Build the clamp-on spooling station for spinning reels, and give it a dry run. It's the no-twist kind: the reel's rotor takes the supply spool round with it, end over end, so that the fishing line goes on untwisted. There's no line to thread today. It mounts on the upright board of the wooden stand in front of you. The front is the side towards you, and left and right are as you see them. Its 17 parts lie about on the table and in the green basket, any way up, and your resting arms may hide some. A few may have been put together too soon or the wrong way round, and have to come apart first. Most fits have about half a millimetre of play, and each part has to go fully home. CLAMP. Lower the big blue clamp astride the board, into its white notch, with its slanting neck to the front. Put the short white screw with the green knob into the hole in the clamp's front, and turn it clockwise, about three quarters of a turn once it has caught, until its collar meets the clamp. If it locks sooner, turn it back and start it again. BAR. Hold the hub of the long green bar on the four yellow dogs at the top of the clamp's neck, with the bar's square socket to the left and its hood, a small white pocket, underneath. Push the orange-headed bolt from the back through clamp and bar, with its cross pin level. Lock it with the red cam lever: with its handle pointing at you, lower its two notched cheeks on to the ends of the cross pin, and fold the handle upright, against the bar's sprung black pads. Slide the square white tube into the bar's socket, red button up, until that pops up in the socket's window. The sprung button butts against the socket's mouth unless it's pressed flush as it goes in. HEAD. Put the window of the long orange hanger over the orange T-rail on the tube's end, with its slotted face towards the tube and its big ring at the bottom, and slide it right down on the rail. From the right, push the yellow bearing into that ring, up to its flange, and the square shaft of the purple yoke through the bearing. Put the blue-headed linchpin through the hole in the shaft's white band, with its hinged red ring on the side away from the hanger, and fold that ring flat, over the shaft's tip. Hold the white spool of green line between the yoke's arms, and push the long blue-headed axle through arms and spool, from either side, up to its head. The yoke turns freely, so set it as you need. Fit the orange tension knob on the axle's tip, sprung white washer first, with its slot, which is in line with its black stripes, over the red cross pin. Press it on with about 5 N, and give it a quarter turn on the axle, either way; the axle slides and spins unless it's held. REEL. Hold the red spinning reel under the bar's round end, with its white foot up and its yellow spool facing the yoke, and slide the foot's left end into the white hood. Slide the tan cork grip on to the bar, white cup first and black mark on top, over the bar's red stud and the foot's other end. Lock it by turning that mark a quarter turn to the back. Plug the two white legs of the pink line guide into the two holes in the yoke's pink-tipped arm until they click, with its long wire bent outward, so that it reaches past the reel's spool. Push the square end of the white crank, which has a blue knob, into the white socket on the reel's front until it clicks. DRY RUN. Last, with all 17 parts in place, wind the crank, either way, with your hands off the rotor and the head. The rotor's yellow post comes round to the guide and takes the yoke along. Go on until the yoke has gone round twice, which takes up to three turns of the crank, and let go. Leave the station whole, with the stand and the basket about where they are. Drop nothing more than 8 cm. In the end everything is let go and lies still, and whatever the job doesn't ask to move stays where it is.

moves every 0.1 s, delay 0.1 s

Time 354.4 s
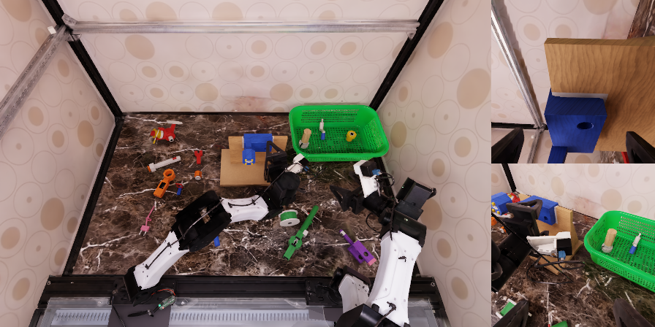C558 R567671345448537577583502556074 L516689384473500596501600500090

L491489497
L491490498501498498500
L492489498501498498500
L493491498500499499500
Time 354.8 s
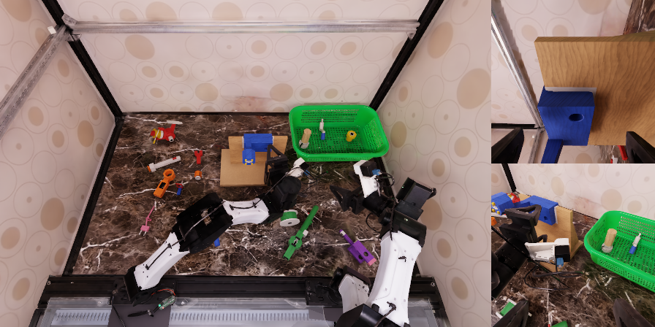C558 R567671345448537577583502556074 L516691381473500596499600499090

L493493498
L492493500
L491491501
L491489503501498497500
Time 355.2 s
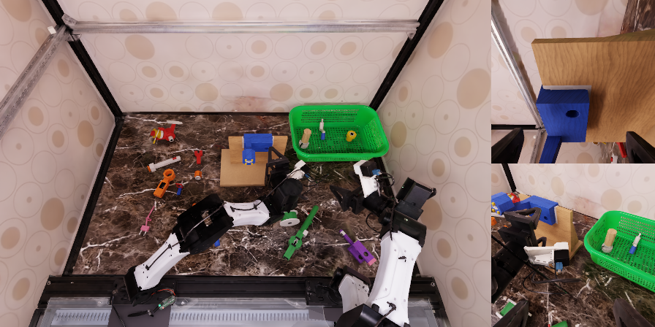C558 R567671345448537577583502556074 L517692380474501597497600498090

L491489503501498497500
L491489503501499497500
L491489503501499497500
L492488503501499497500
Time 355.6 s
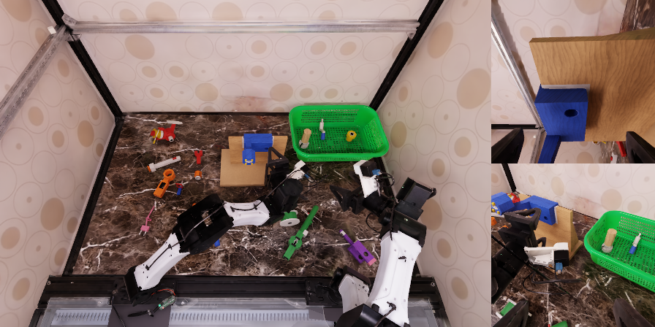C558 R567671345448537577583502556074 L516692380473501596497600498090

L495486502502499497500
L496487503502499497500
L496493503
L497498502
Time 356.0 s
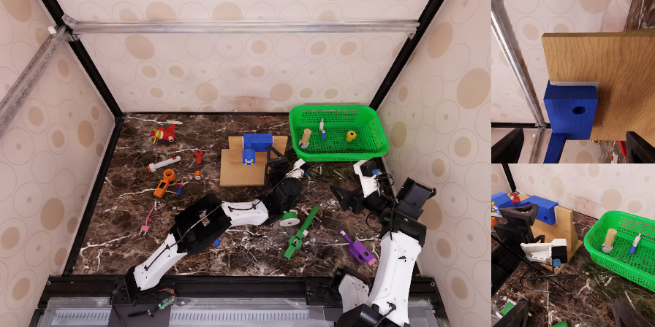C558 R567671345448537577583502556074 L516689380473501596499600499090

L498500501
hold
hold
hold
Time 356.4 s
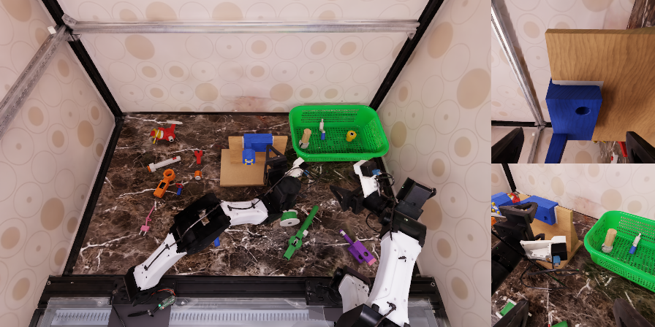C558 R567671345448537577583502556074 L515689380473500596500600500090

hold
R506502504499506501488 L502497491495505497500
R512505508498512501488 L504492481491511493500
R516507510497517501493 L501481473490512488500
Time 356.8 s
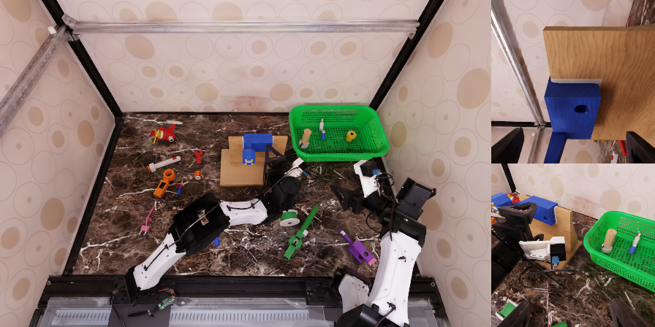C558 R568671346449537578584502554066 L514689379473502596500600498090

R519507512497519500500 L499473469491511484500
R518505512497517500500 L499481471492509486500
R520508511497519501500 L493492470491507488500
R521511510496522502500 L487499469490506490500
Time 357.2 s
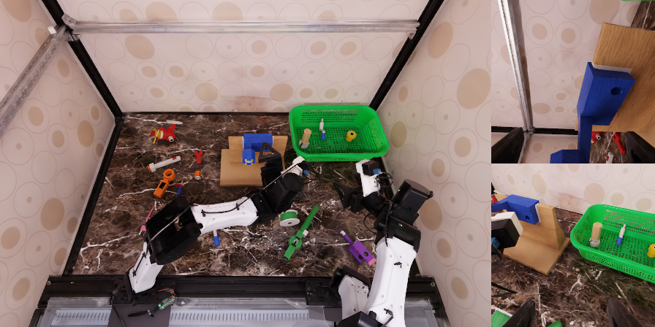C558 R571673348460539583591504542063 L512675371484511598516598492090

R519511508496521502500 L487501472490505491500
R521510508497522502500 L484498470490504490500
R524510508498524502500 L481497468490503488500
R522510507498522502500 L481502470490503491500
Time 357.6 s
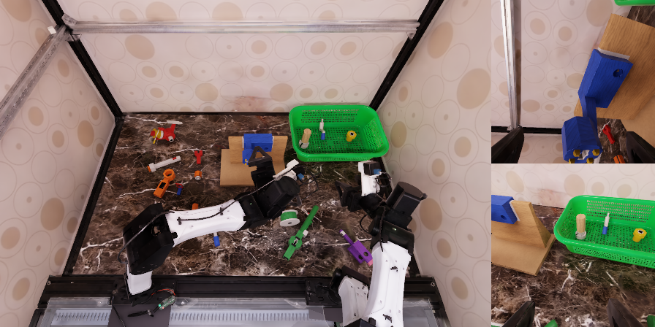C558 R575677349473542587596507526063 L507670363490519598527595484090

R523508507498522502500 L479503469489503490500
R524506508499523502500 L476505469487504489500
R522506507499522502500 L478507471488503490500
R522509507498523502500 L472508477486503488500
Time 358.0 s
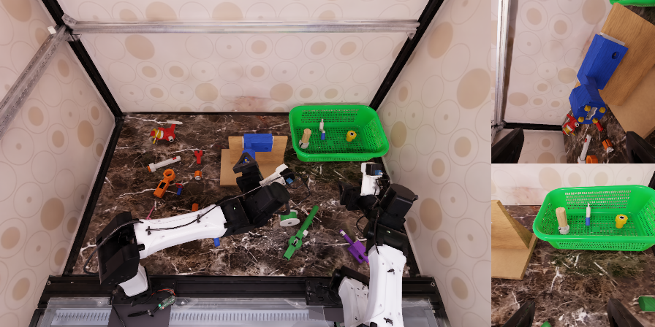C558 R579682350487546588599510509063 L499667354496528596538589476090

R523510507498525502500 L467512484483502487500
R522509506499522501500 L471516489484501490500
R523511506499524502500 L470520497482501488500
R526512506499527502500 L472526501480503487500
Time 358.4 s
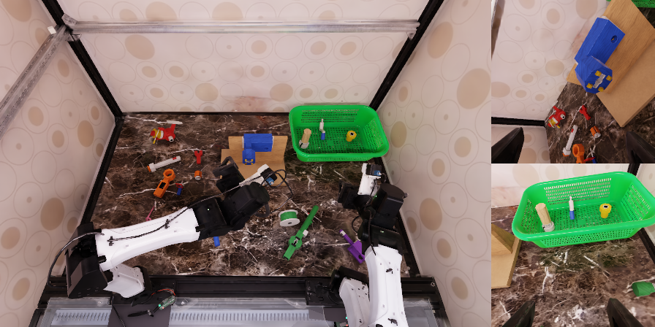C558 R581686351501549587599512492063 L488665350502539592550579465090

R525513506499529502500 L469532508478505486500
R526513506499530502500 L471530513478506485500
R524506504500525501500 L487523509484506488500
R524503505501525501500 L490523507485508487500
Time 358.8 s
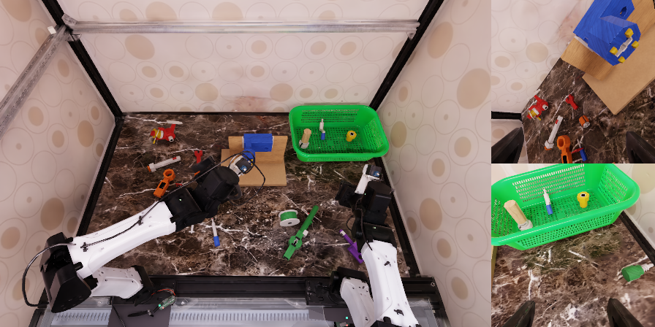C558 R585692352516554582595514472063 L474671355508553584561564454090

R524501506502526501500 L488524506485509485500
R520499506503521500500 L489519506488508488500
R521496508503523500500 L487512505489508485500
R523493510504526500500 L488511503489510482500
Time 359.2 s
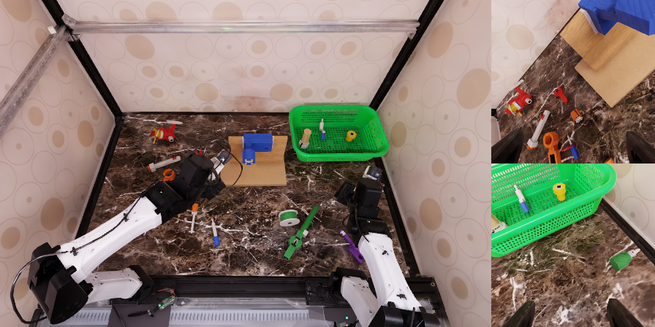C558 R588697352529559576588513455063 L466676358517562577568549446090

R522499510502528501500 L478511501489510479500
R524503508500530500500 L475509499490510477500
R525505505500531500500 L482503493493513476500
R524508503499531500500 L485499490496515475500
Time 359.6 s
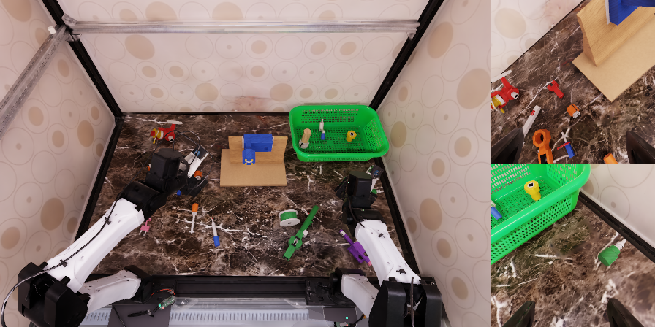C558 R592702355545563563575512435063 L452679360531563571576528442090

R524509501498531499500 L487495486499516475500
R523510500497531499500 L487491483501516474500
R523509499497531498500 L485489481503513476500
R523509498497531498500 L482489481505511478500
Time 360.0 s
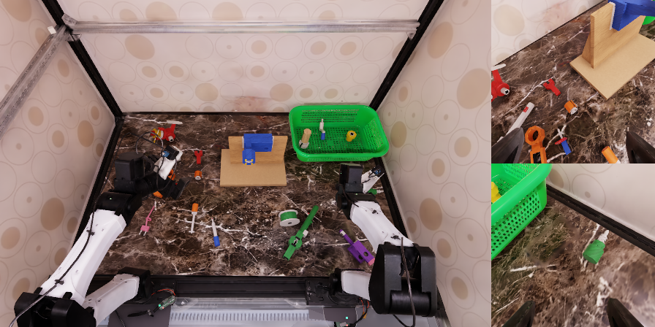C558 R597707356556568548559509420063 L441678357546555570578512439090

R519504495498524497500 L493492485504510485500
R519505494497524496500 L495492485504509486500
R520504493497523496500 L495493485504508487500
R520505495496522496500 L490495485503505488500
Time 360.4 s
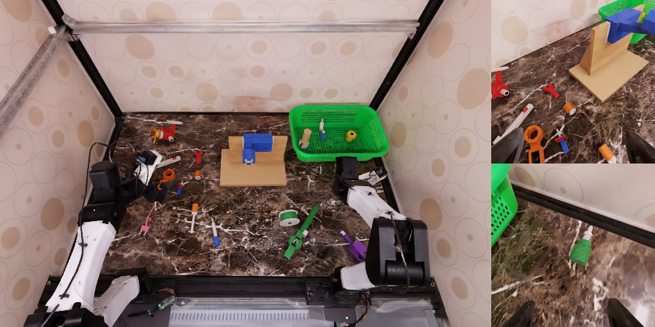C558 R600711357563571533540507409063 L434675353555543571578503438090

R519505497496520496500 L498496490502506492500
R520504499497519495500 L507497494501508495500
R519503501497518495500 L509500497500507496500
R516501498497514494500 L507501498499505497500
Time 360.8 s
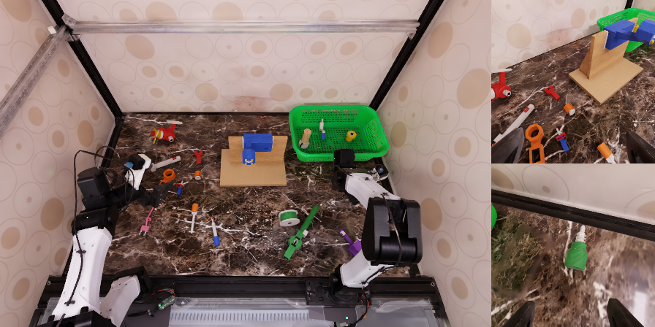C558 R603714360565573521526505403063 L431674351558537572578501437090

R514500496497512494500 L505502499499504497500
R513501495497510494500 L505503499499504497500
R513502497497510495500 L504503499498503498500
R514503498497510495500 L502503500
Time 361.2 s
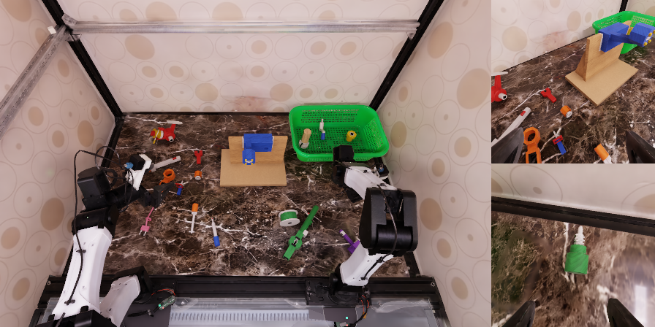C558 R604716361566574514517504402063 L432674350561536571576499435090

R513503498497510495500 L501502500
R512502497497509495500
R511500496497508495500
R510498495497506494500
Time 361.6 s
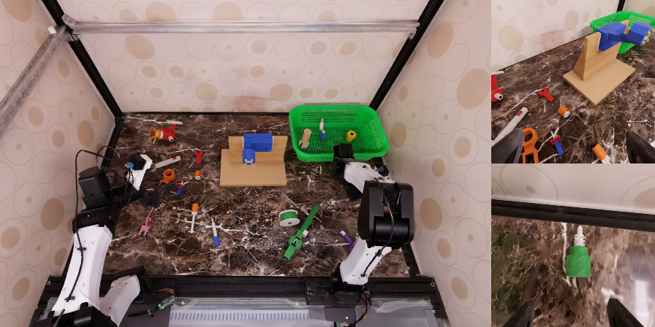C558 R605718362566574510512503401063 L432674350562536570575499434090

R510497494497505494500
R509497494497504494500
R509497494497504494500
R510497494497503494500
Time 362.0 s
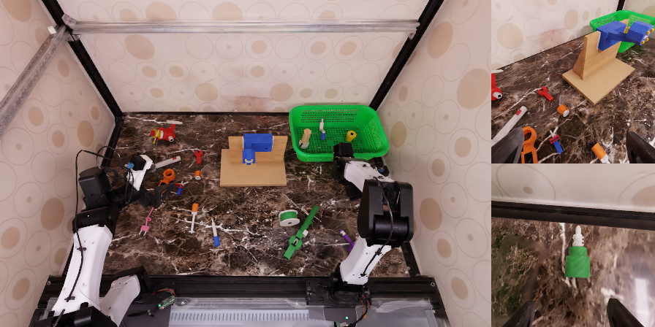C558 R605718362566574509510504401063 L432675350562537570575498434090

R509497495497503494500
R507497497498502495500 L500498501
R504497498499501497500 L499498501
R502498499 L499498501
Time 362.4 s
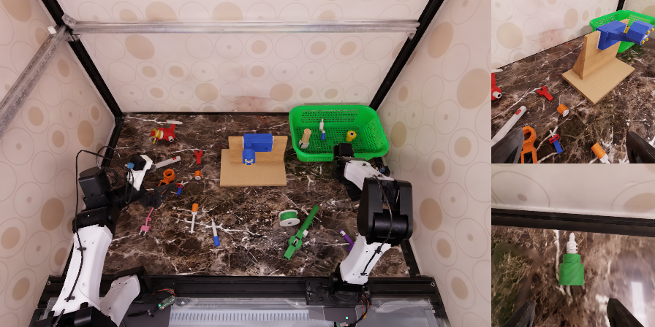C558 R607718361570572506507501400063 L432675350562537569575498434090

L499498501
hold
hold
hold
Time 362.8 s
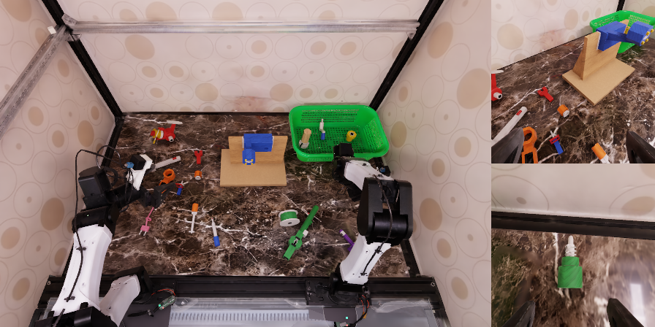C558 R608717361570571505507500400063 L432674350562537570575498434090

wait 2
R504507504502499501500
R508514508503499501500
R507514507503499501500
R506520504500499502500
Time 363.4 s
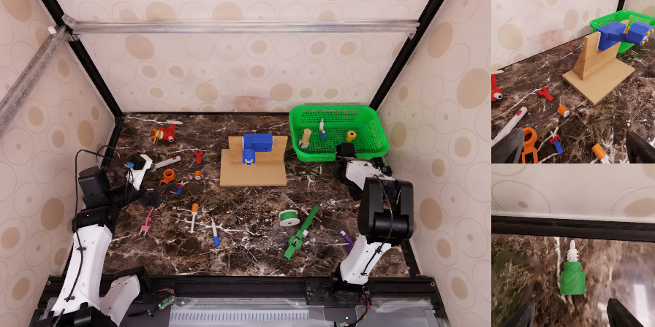C558 R610718362571570506506504400063 L432674350562537570575498434090

R504522501498498503500
R503522500498498503500
R503521498498498503500
R502519499498498503500
